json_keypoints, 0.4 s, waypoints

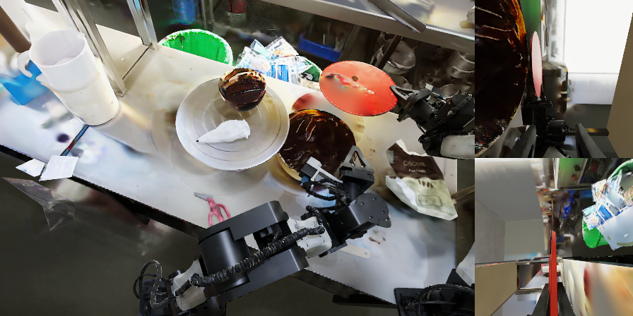R 594 -295 109, 85 52 -6, -7 0 -100, 7. L 311 -84 186, 97 -22 -4, 4 0 100, 39. Camera 3 190 745, 46 0 -89, 2 -100 1
{"right": {"points": [491.6, -357.7, 116.6, 594.5, -294.7, 122.9, 592.6, -294.7, 95.7]}, "left": {"points": [194.5, -57.5, 190.4, 312.5, -84.3, 215.4, 310.3, -84.1, 156.5]}}

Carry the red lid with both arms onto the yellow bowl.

{"right": {"points": [428.5, -324.2, 167.2, 545.6, -298.3, 179.5, 545.8, -298.3, 157.3]}, "left": {"points": [231.8, -98.4, 176.3, 350.6, -122.7, 199.6, 348.4, -119.3, 141.4]}}
